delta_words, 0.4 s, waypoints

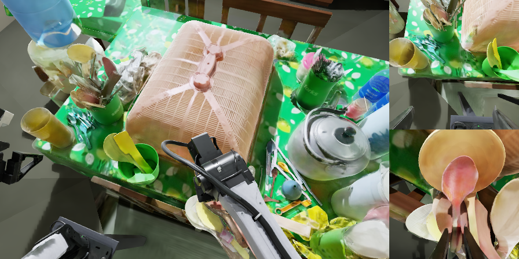R 52 615 121, 2 100 8, 97 -3 24, 17. L -406 454 174, 20 83 52, 94 -1 -34, 92. Camera 768, 0 89 46, 100 0 0

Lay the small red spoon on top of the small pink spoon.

R right 163 up 31 away 4 tipaway 11 cw 13 tipleft 8 close 3 L right 0 open 1
